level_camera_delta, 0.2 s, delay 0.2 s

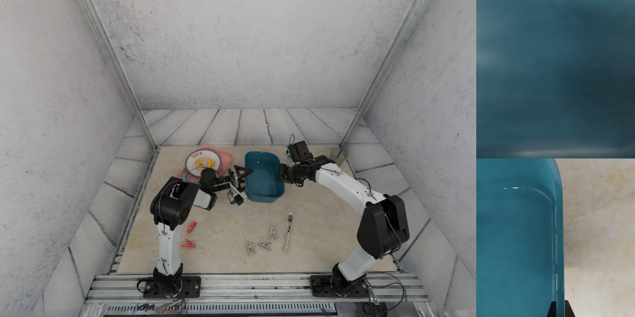R 179 705 523, -33 84 43, 93 37 -1, 4. L 45 701 521, 97 -6 24, 6 100 1, 74. Camera 879, -1 74 67, 100 1 0

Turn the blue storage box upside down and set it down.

R499500500500500501527 L500497500501500500481
